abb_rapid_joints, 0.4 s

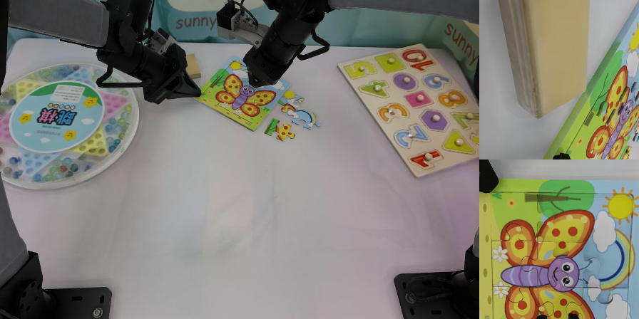R joints 34 122 96 -45 -7 -20, 393 -24 59, 20 28 -94, 81 -58 0, 15. L joints -15 119 73 -19 38 -35, 403 96 17, 14 -66 -73, 14 -72 68, 0. Camera -61 44 533, 50 -5 -86, -5 -100 3
T_ROB_R: MoveAbsJ [33.6,121.5,96.4,-45.1,-6.5,-20.2], vmax, fine, tool0;
T_ROB_R: g_MoveTo 15.1;
T_ROB_L: MoveAbsJ [-15.3,119.3,73.2,-19.5,37.6,-35.1], vmax, fine, tool0;
T_ROB_L: g_MoveTo 0.0;

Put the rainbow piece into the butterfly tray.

T_ROB_R: MoveAbsJ [28.2,109.8,79.8,-41.3,-9.6,-28.9], vmax, fine, tool0;
T_ROB_R: g_MoveTo 50.4;
T_ROB_L: MoveAbsJ [-15.3,119.3,73.1,-20.2,36.4,-35.8], vmax, fine, tool0;
